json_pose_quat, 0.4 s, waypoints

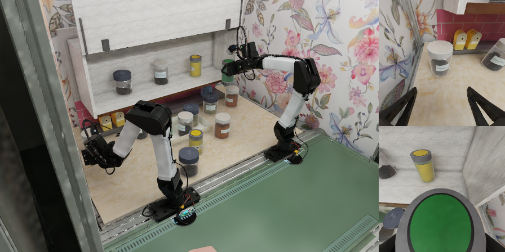R 427 -293 278, 89 5 -46, 5 -100 0, 68. L 375 463 96, 93 -11 -36, -10 -99 2, 91. Camera -668 694 866, 69 -47 -54, -56 -83 0
{"right": {"position": [0.427, -0.293, 0.278], "rotation": [0.014, -0.855, -0.022, -0.519], "gripper": 0.068}, "left": {"position": [0.375, 0.463, 0.096], "rotation": [0.040, 0.823, -0.036, 0.565], "gripper": 0.091}}

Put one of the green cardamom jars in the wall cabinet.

{"right": {"position": [0.429, -0.305, 0.295], "rotation": [0.001, -0.846, 0.000, -0.533], "gripper": 0.047}, "left": {"position": [0.381, 0.467, 0.103], "rotation": [0.034, 0.818, -0.046, 0.572], "gripper": 0.092}}
